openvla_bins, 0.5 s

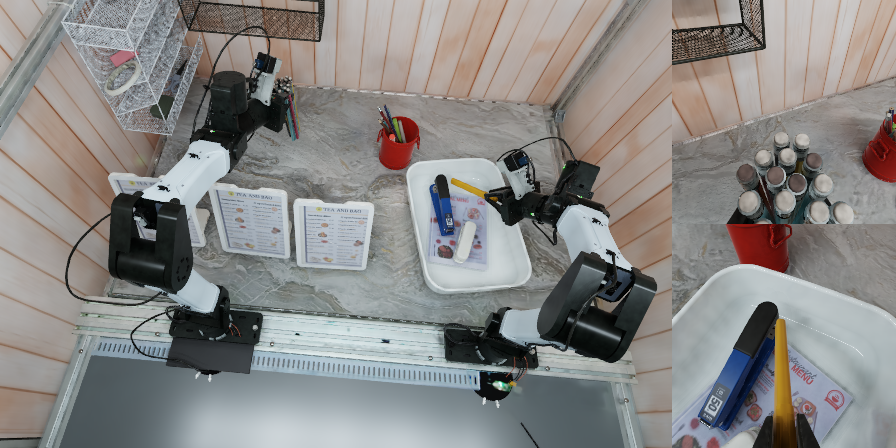R 361 -66 928, -48 -26 84, 83 -44 34, 14. L -116 -284 888, 47 -57 67, 87 45 -23, 31. Camera 921, 2 -46 -89

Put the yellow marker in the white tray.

132 147 151 138 128 126 23 128 128 128 128 128 128 0
